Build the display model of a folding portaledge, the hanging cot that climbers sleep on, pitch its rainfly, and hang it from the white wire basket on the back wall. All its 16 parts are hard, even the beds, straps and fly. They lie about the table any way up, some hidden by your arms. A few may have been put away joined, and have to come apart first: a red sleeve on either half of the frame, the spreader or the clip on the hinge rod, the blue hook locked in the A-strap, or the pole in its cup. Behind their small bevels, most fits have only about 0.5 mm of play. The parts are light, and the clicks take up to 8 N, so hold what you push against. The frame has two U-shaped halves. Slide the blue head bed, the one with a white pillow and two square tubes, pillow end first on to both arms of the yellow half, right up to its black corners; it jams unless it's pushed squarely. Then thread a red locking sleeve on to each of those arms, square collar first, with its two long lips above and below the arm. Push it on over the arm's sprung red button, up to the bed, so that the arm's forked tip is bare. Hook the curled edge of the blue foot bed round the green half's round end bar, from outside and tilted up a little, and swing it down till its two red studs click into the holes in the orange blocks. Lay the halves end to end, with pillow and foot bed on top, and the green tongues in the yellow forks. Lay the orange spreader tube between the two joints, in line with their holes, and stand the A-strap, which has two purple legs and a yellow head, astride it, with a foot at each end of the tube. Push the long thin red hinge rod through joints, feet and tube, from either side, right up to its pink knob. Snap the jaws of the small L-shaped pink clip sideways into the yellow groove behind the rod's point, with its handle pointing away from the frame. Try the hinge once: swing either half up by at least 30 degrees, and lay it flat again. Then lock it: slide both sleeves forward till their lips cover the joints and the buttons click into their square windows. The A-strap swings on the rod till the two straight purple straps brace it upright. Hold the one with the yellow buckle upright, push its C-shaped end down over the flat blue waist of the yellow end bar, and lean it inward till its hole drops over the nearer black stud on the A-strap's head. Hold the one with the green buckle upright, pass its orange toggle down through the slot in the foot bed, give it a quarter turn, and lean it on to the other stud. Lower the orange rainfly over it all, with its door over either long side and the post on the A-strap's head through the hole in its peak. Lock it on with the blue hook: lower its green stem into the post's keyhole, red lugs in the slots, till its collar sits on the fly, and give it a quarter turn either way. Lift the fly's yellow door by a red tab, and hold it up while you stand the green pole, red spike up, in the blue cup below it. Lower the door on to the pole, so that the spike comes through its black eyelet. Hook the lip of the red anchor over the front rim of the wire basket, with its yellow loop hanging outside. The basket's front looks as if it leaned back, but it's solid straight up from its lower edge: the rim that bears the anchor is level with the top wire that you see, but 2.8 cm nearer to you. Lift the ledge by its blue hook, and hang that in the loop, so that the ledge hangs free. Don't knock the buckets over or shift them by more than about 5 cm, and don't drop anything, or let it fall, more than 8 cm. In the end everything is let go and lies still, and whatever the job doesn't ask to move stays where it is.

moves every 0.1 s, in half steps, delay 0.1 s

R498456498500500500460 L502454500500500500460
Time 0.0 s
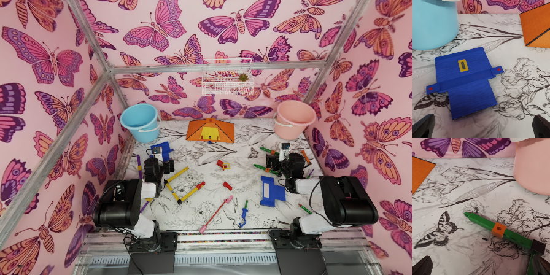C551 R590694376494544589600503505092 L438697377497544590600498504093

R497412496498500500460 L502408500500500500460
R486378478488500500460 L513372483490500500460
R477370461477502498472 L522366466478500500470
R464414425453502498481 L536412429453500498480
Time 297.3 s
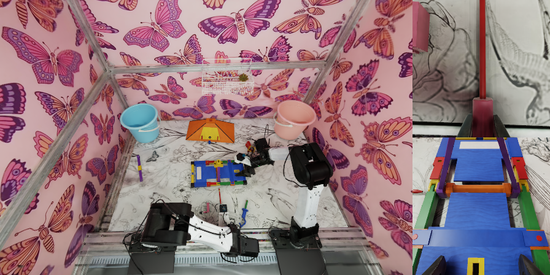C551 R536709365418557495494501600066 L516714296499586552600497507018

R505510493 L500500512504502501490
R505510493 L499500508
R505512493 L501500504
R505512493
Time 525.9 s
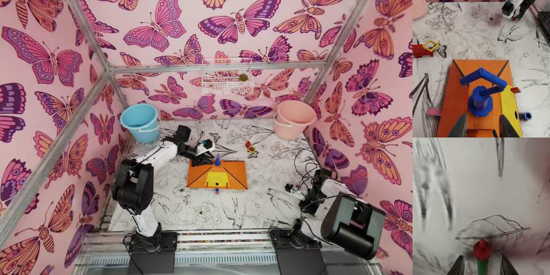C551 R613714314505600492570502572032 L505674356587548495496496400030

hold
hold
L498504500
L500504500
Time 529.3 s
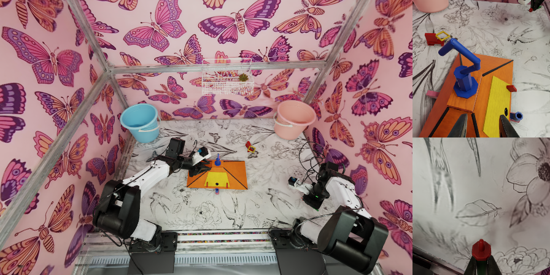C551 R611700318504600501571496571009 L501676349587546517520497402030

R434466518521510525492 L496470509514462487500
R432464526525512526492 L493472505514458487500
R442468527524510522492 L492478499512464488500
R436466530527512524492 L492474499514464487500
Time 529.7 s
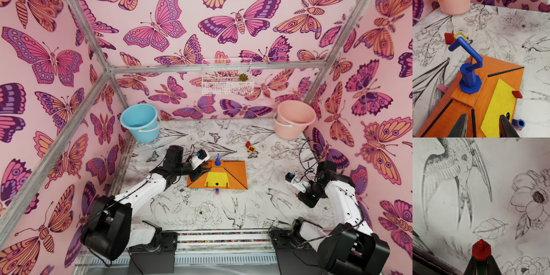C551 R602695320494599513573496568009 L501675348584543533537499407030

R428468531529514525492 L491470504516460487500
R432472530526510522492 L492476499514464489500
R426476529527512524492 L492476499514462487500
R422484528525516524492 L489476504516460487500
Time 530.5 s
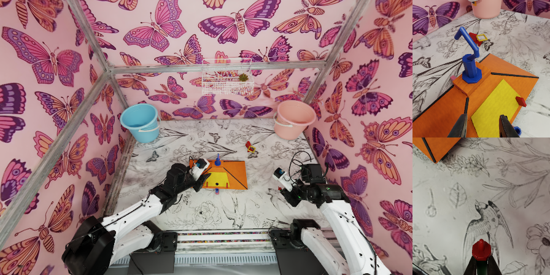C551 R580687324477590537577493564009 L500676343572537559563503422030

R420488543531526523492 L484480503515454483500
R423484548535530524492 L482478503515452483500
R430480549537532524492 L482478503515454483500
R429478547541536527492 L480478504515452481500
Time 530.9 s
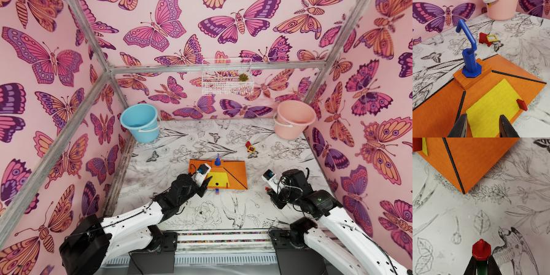C551 R565687324468583545577495563009 L502677340562533571574505433030

R425478544544536529492 L478480502515448479500
R436476540539534527492 L478484502513454481500
R436476538542536533492 L476486500513450481500
R431476533545538537492 L473484499515446479500
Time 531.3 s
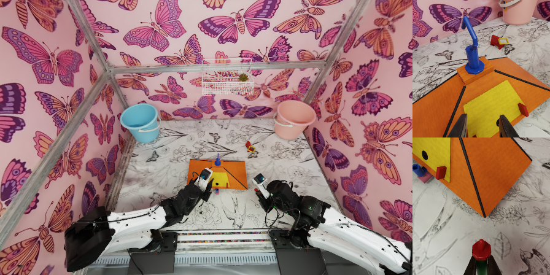C551 R553687324465574557581494558009 L502678338550529582584506446030

R442478527541530533492 L475484496513454479500
R437472521543532537492 L473484495513452479500
R433466522546536543492 L471482495514446475500
R440466517542528539492 L475484496513454479500
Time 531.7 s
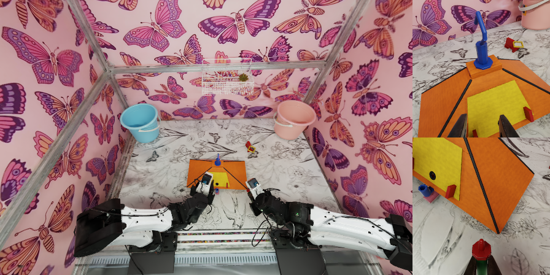C551 R544690322464563569585492552009 L502680336536524590592506462030

R437470513542530543492 L480488491514454477500
R437466511545532547492 L478490492515450473500
R443462508538526544492 L481492493514456475500
R468460512527522538492 L481514493512466477500
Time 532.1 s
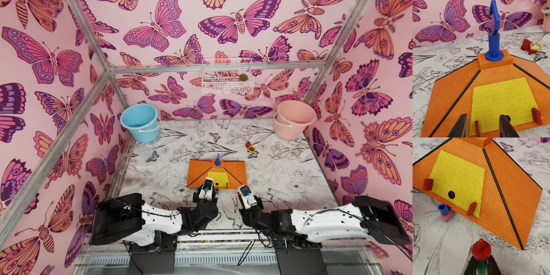C551 R533692320464549579588490547009 L502683334520520596598505479030

R489448520519520537492 L477534496511470480500
R497454517516516532492 L481550495509476482500
R502468514512512522492 L485534495507482482500
R504474511509510517492 L485520497509486480500
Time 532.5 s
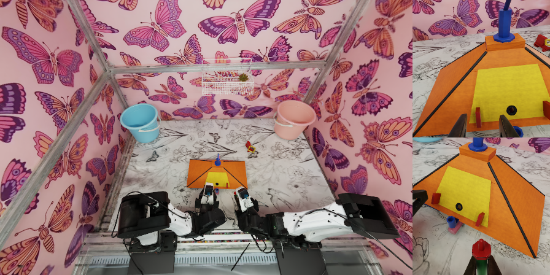C551 R530690320463540584591495542009 L500692333509517598599505490030

R508480511509510515492 L487514498509490480500
R505484507506508511492 L487522496508492486500
R503488506504506509492 L485520497506494489500
R500492502503502506492 L487512496506494489500
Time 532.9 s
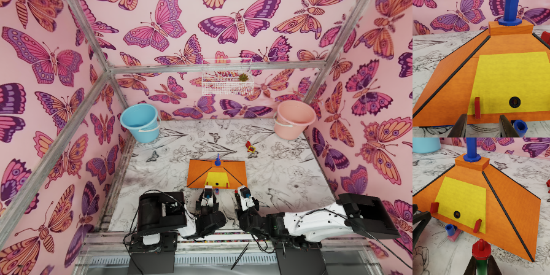C551 R531688321464536586592499539009 L500697333507516598600501492030

R500496500 L487506496506494489500
L487506496506494491500
L487506496504494491500
L485508497505494493500
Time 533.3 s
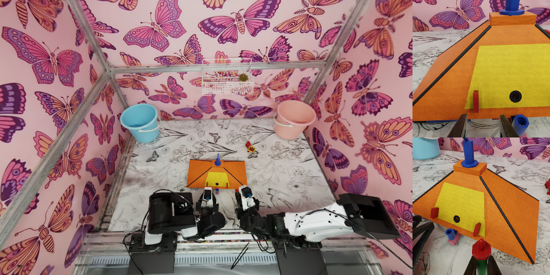C551 R531687322464534587593501537009 L500700333507515599600499493030

L485506497505494493500
L485502497505496495500
L485496497505496495500
L485490497505496495500
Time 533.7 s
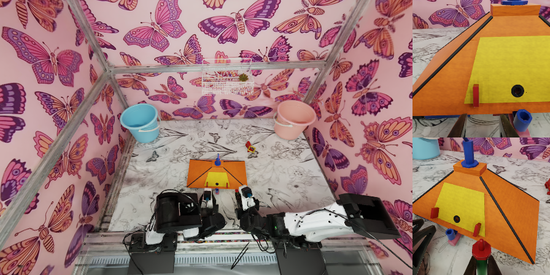C551 R531687322464534587593501537009 L500703333507515599600498493030

L487490496504494497500
L485492497504494499500
L485492497504496499500
L489490498
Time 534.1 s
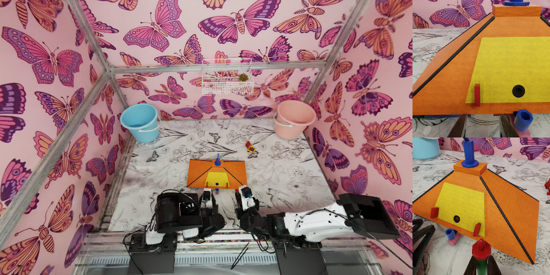C551 R531687322464534587593501538009 L499703333507515599600497493030

L492492499
L498492500
L500496500
hold
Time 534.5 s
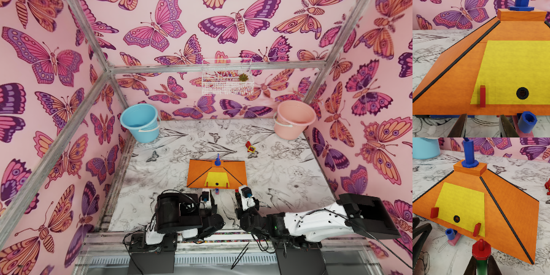C551 R531687322464534587593501538009 L498702333506513599600496495030

hold
hold
hold
L500500512500500502493
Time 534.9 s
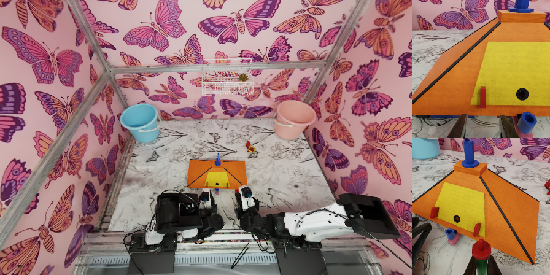C551 R531687322464534587593501538009 L498701333506513599600495495030

L500500522502498502493
L501502530502498502495
L501508530
L507508525
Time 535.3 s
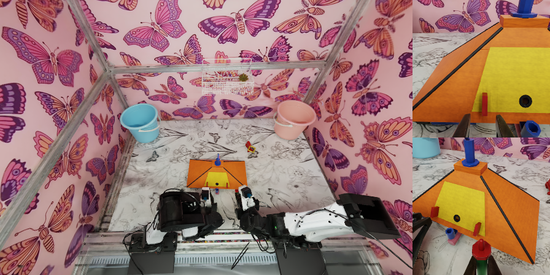C551 R531687322464534587593500538009 L497701335504511599600496497023

L512506522
L514508522
L512510522
L514510522
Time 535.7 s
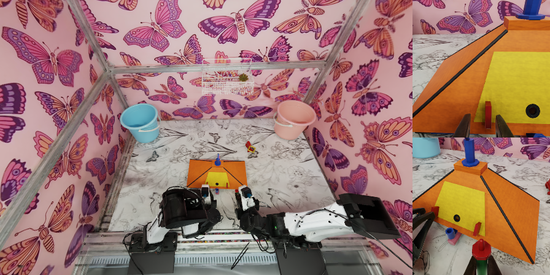C551 R531687322464534587593500538009 L497701338503511599600496497023

L513510516
L512510512
L512510508
L509512506
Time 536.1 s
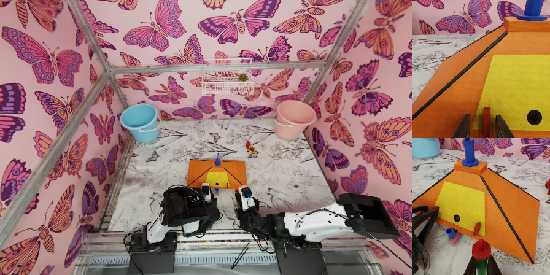C551 R531687322464534587593500538009 L498701340504511599600496497023

L509512506
L509512506
L507510507
L505504503
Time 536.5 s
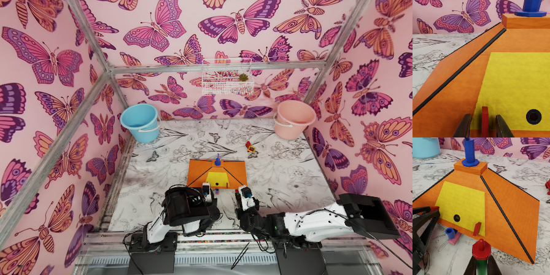C551 R531687322464534587593500538009 L498702340504511599600496496023

hold
hold
hold
hold
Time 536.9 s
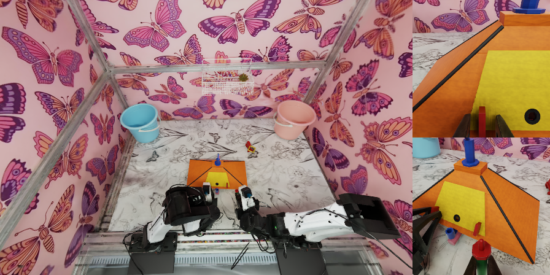C551 R531687322464534587593500538009 L499702340505512599600496495023

L500500500500500502478
L500500500500500502478
L500500500500500500492
hold
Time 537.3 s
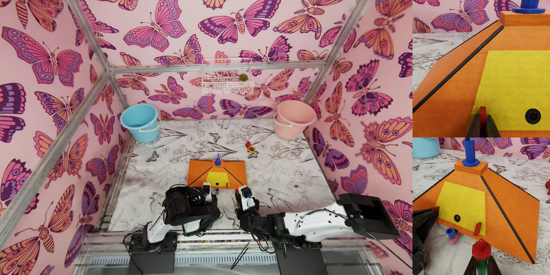C551 R531687322464534587593500538009 L499702340505512599600497495006

hold
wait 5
L501492494484500501496
L504486487470502501496
L501478484456502504496
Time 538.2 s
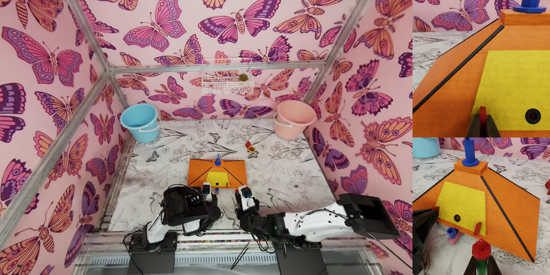C551 R531687322464534587593500538009 L499701340505515599600497495006

L495486481448500505496
L488494480444498506496
L480494479442496506496
L478488480444496506496
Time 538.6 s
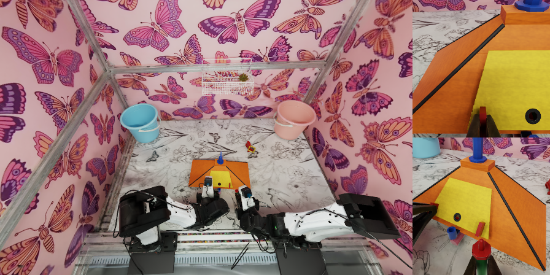C551 R531687322464534587593500538009 L501697339508538592600496493006

L478482482446494506496
L478478482446494506496
L479478483444496506496
L477476484445496508496
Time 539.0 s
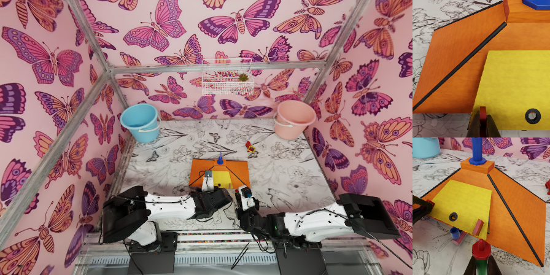C551 R531687322464534587593500538009 L501694338507562578600496494006

L477474484445498508496
R491502506502502502492 L479474483445498508496
R483504509505502503492 L479474483445498508496
R468506514511502504492 L479476485445500510496
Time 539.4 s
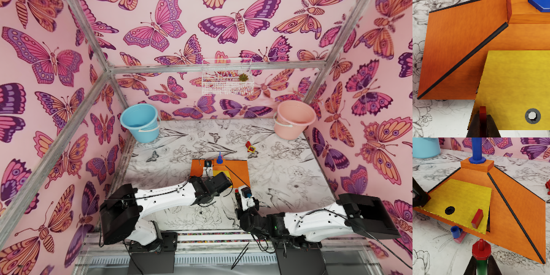C551 R531688322464534587592500538009 L501690338506581558600495497006

R454502516516502509492 L479476487447502510496
R449496519521502513492 L479476487445502510496
R445484522524504518492 L479474487445504510496
R459472520520504521492 L481482485459502509496
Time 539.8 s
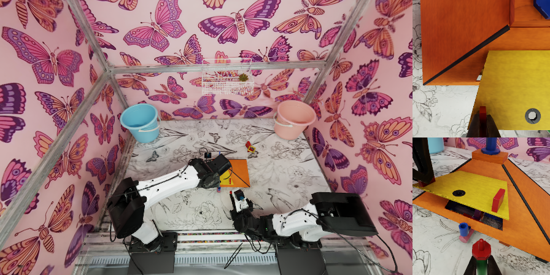C551 R525693322463531588591495540009 L501686339505594535600496499006

R459466520518506523492 L481484483463504509496
R459462520518506523492 L481484483465504508496
R461472519518506519492 L481482487465504508496
R472474515513506516492 L483486485473504507496
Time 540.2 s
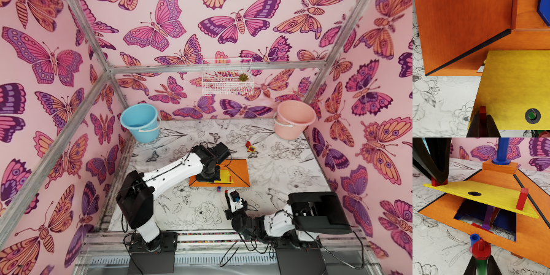C551 R520693324462523589591496540009 L501684341504598518600496499006

R476474514511506516492 L483486483475502509496
R476474514511506516492 L483486483477502508496
R476484514510504512492 L483486485475502509496
R478488514510504510492 L483488485475502507496
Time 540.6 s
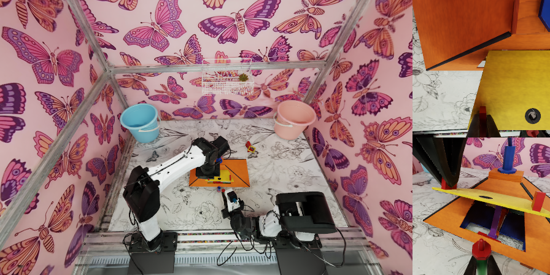C551 R516692325461517590592498540009 L501683341503600508600497499006

R478486514510504510492 L483486485475502507496
R478484512508504511492 L483488485477502506496
R486486511506504511492 L483490483483502507496
R492486510506504509492 L482492481487502506496
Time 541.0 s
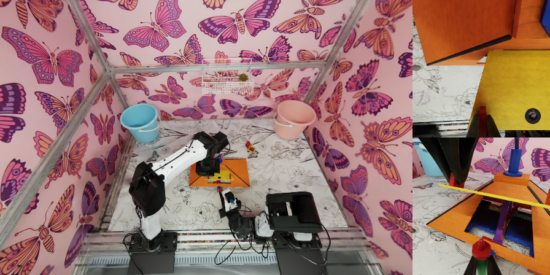C551 R514692325460514591592498540009 L501682342503600500600497499006

R496490509503506508492 L484492480489502506496
R497492507503506506492 L484492480491502508496
R497494507503504504492 L482494481491502508496
R497494507503504504492 L485496482493500507496
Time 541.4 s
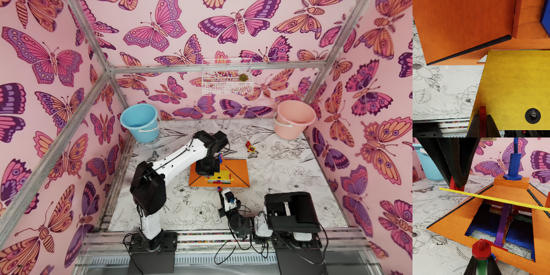C551 R513691326461512591592499540009 L500681342503600498600497498006

R497496507 L487496484493500505496
R499498504 L488498488495500505496
L490498490
L495500495
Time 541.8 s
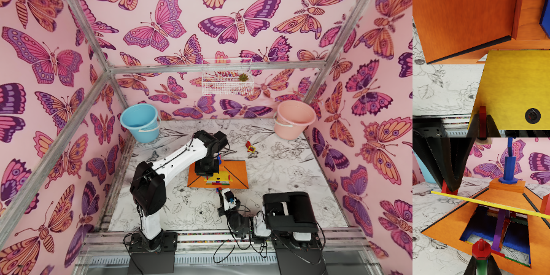C551 R513691326462511592592500538009 L499681340501600496600499498006

L497500496
hold
hold
hold
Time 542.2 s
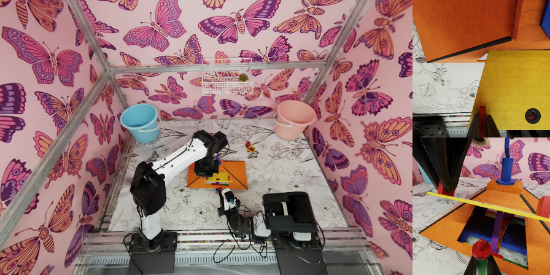C551 R513691326462510592592500538009 L499681340500600495600500498006

R496496511498498500492
R495492519496498503492
R493492519
R489492516498494502492
R484492511498494502492
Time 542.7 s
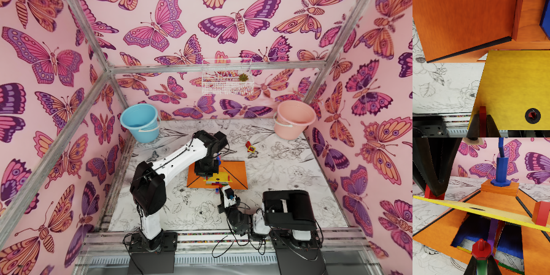C551 R514691330464511593593500536009 L499681340500600495600500498006

R484492511498494502492
R482494511498494502492
R484498513498492500492
R484500513498492498492
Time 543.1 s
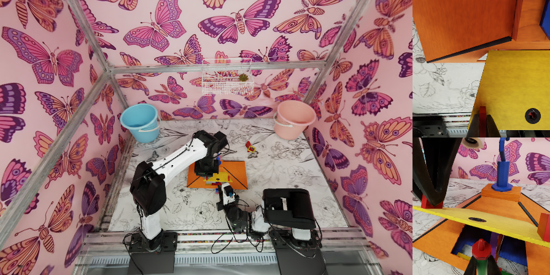C551 R512690332464510593593503536009 L499681340500600495600500498006

R487502508498492498492
R488504500500494498492
R489504496499494496492
R489504496499494496492
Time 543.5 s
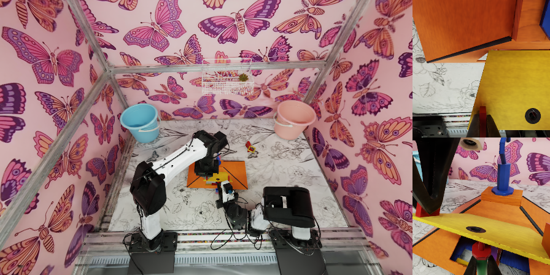C551 R512690334464510593593503536009 L499681340500600495600500498006

R491502496500494498492
R491502496498494498492
R493502495
R495502497
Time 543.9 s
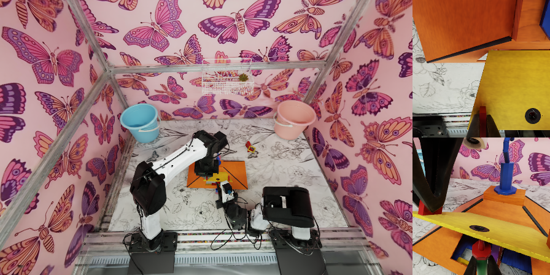C551 R511690334463511592593502537009 L499681340500600495600500498006

R496500499
hold
R498496500
R500494500
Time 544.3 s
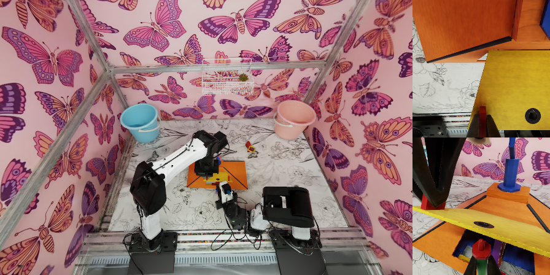C551 R511691334461512591592501539009 L499681340500600495600500498006

R500494500
R500494500
R500494500
R500496500
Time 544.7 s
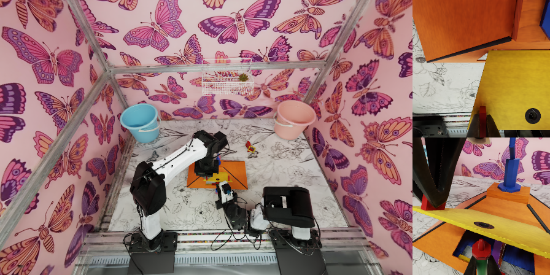C551 R511691334461512591592501539009 L499681340500600495600500498006

hold
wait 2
R498500498502500502509
R495502497
R495502497
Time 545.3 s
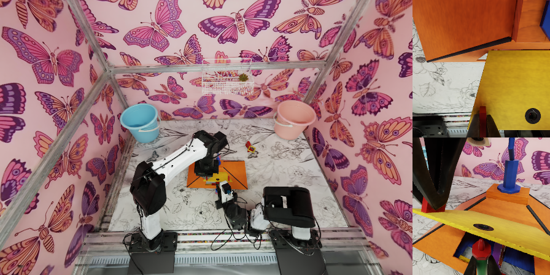C551 R511690334461512591592502539010 L499681340500600495600500498006

R498504498
R500510498
R502512498
R502516498
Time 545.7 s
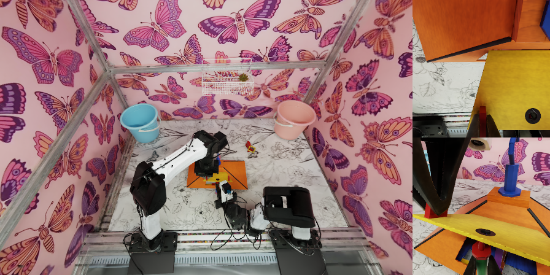C551 R510689334461511591592504539010 L499681340500600495600500498006

R502520498
R502520498
R502516498
R502518498
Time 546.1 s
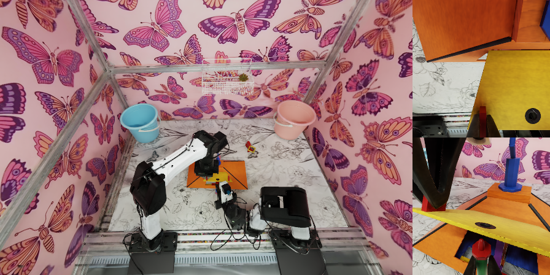C551 R510691334461511591592503539010 L499681340500600495600500498006

R502522498
R502522498
R501526496
R501530496499498492500
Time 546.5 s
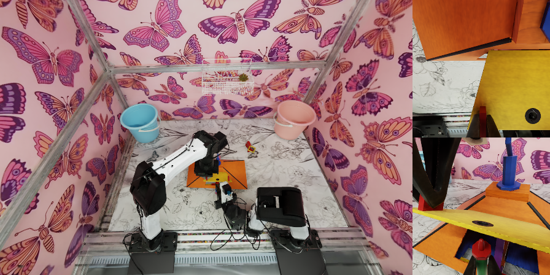C551 R510692334462509592592505538010 L498681340500600495600500498006

R501532496499498492500
R501530494498498490500
R501530494498498488500
R501530494498498486500
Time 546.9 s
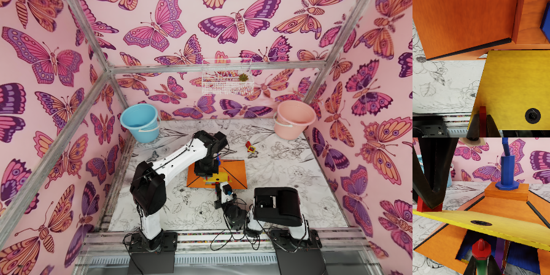C551 R510692334462508592592507537010 L498681340500600495600500498006

R501530494498498486500
R503530493498498486500
R500500500500500500500
hold
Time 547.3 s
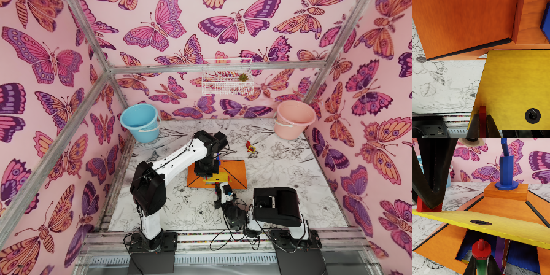C551 R510692334463507593593508537010 L498681340500600495600500498006

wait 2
R502496498500498490500
R501492494501498482500
R501492496501498484500
R503494495502498487500
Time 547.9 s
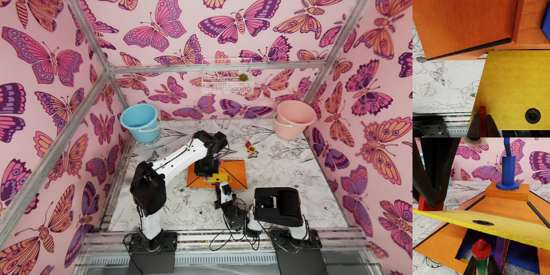C551 R510692334463509592593505537010 L498681340500600495600500498006

R504494497501500494500
R504492499
R504492499
R504494499
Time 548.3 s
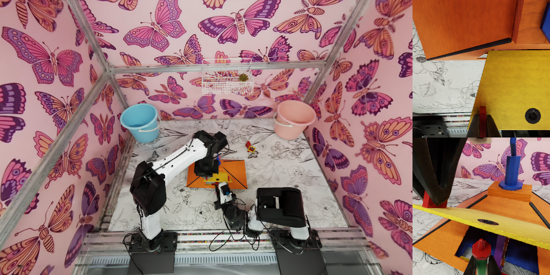C551 R510692334462510592593501538010 L498681340500600495600500498006

R504494499
R504494499
R504494499
R502494502
